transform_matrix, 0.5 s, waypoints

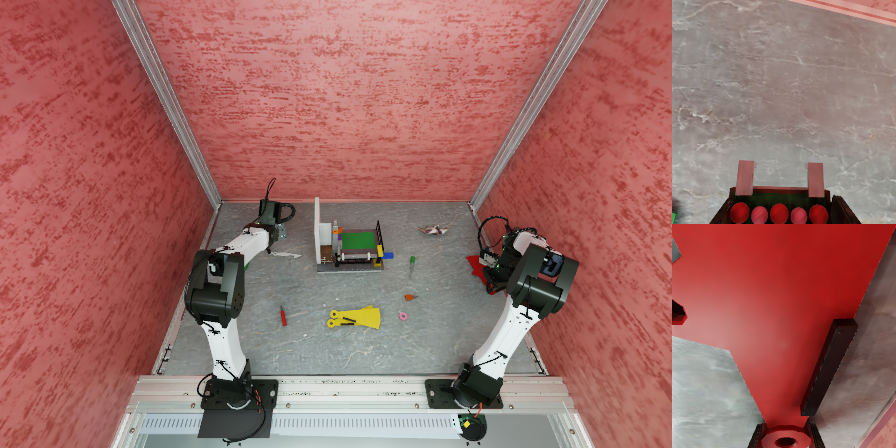R 314 -505 14, -18 -1 -98, 9 -100 0, 26. L 500 282 102, 64 19 -75, 27 -96 -1, 51. Camera -126 56 892, 64 -1 -77, 0 -100 1
right matrix: 0.979 0.090 -0.182 0.314 0.089 -0.996 -0.015 -0.505 -0.182 -0.002 -0.983 0.014; gripper: 0.026
left matrix: 0.721 0.270 0.638 0.500 0.196 -0.963 0.186 0.282 0.665 -0.009 -0.747 0.102; gripper: 0.051

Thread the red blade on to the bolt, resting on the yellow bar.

right matrix: 0.979 0.090 -0.182 0.314 0.089 -0.996 -0.015 -0.505 -0.182 -0.001 -0.983 0.014; gripper: 0.000
left matrix: 0.723 0.286 0.629 0.438 0.205 -0.958 0.200 0.252 0.660 -0.016 -0.751 0.141; gripper: 0.011
